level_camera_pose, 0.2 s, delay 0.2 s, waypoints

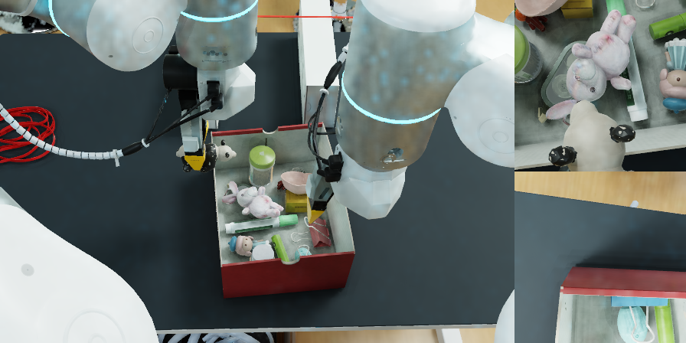R 132 682 467, 0 100 0, -99 0 -15, 85. L -80 677 574, 0 100 0, -3 0 -100, 34. Camera 843, 1 78 62, 100 -1 0
R533671367500600500401500485085 L480669393500600500497500400034

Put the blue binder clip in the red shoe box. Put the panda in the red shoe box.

R559667366501600500401501489085 L497675380500600500507500400000
